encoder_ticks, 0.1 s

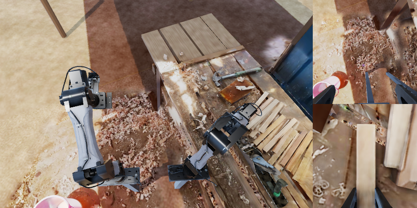R joints -53 101 55 -16 -4 -12, 252 -481 15, 34 -30 -89, -65 -76 1, 26. L joints 12 77 100 -85 7 11, 274 218 303, 46 -2 -89, -2 -100 1, 92. Camera -142 -24 984, 49 -1 -87, -6 -100 -2
1445,3200,2673,1861,1997,1916,26,2184,2921,3182,1078,2133,2177,92

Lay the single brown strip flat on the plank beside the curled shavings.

1448,3170,2707,1792,2003,1924,9,2184,2921,3182,1078,2133,2177,92
